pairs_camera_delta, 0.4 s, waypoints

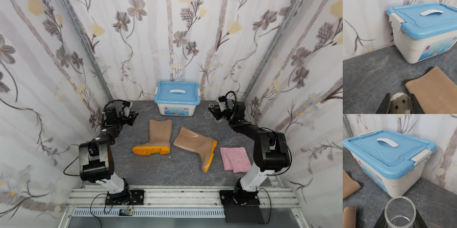R 267 -41 921, -60 -40 69, 78 -47 41, 31. L -236 -2 911, 49 -36 79, 86 36 -36, 25. Camera 882, -1 -64 -77

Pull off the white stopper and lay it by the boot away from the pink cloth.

R: position x=+13 y=+50 z=+72 rotation rx=-0.1 ry=+5.1 rz=+5.3 grip=-11 | L: position x=-34 y=+56 z=+97 rotation rx=+1.7 ry=-9.7 rz=-9.2 grip=-25
